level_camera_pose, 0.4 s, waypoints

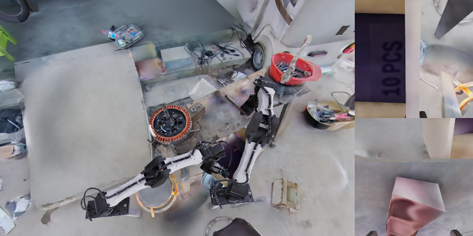R 393 887 583, -12 99 12, -72 -1 -69, 63. L 187 1029 265, 35 92 -15, -64 12 -76, 6. Camera 1529, -2 86 52, 100 2 0
R598722396488599512428499431063 L547757316535592485436512424006

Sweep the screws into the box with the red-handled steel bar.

R599724396491599511428501431064 L547757316534593484436510424000
